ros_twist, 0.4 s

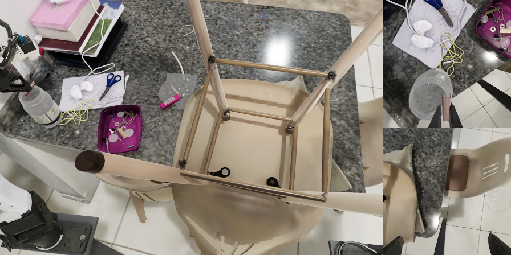R 276 -438 315, 50 2 -87, 2 -100 -1, 92. L 329 512 185, 28 -25 -93, -69 -72 -1, 7. Camera -93 -4 707, 53 10 -84, 11 -99 -5

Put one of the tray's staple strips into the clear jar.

right_twist: {linear: {x: 0.000, y: 0.000, z: 0.000}, angular: {x: 0.00, y: 0.00, z: 0.00}}
right_gripper: {position: 0.092}
left_twist: {linear: {x: 0.008, y: 0.030, z: -0.020}, angular: {x: -0.06, y: -0.03, z: 0.00}}
left_gripper: {position: 0.003}
